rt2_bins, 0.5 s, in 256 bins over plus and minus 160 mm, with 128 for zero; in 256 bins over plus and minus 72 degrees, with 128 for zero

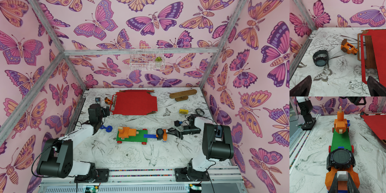R 230 -175 124, 5 95 -31, 100 -6 0, 15. L 408 305 151, 86 21 -47, 16 -98 -14, 91. Camera -107 -27 906, 63 0 -77, -1 -100 -1

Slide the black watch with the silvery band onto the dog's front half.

0 128 128 128 128 128 128 216 152 173 57 123 123 146 1
